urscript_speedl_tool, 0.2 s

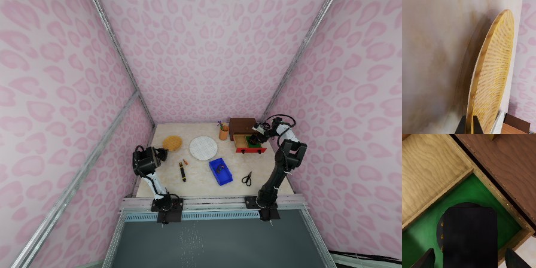R 461 758 588, -36 87 33, 66 -1 75, 65. L -299 863 537, 27 51 82, 16 -86 48, 6. Camera 887, 0 77 64, 100 1 0

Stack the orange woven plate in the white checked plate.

speedl(in_tool([0.000, 0.000, 0.000, 0.00, 0.00, 0.00]), a=5) # right
rq_move(76) # right
speedl(in_tool([-0.050, 0.097, -0.036, 0.06, -0.07, 0.04]), a=5) # left
rq_move(255) # left
